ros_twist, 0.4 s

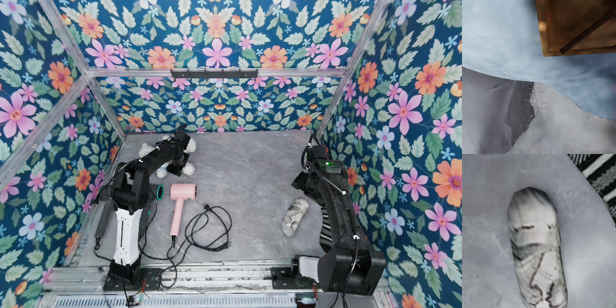R 249 -354 187, 19 -19 -96, -70 -71 0, 89. L 486 203 34, 31 15 -94, 91 -33 25, 76. Camera -109 -48 883, 62 -1 -78, -1 -100 1

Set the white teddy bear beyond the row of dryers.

right_twist: {linear: {x: 0.000, y: 0.000, z: 0.000}, angular: {x: 0.00, y: 0.00, z: 0.00}}
right_gripper: {position: 0.090}
left_twist: {linear: {x: -0.056, y: -0.021, z: 0.154}, angular: {x: 0.01, y: 0.02, z: -0.01}}
left_gripper: {position: 0.076}
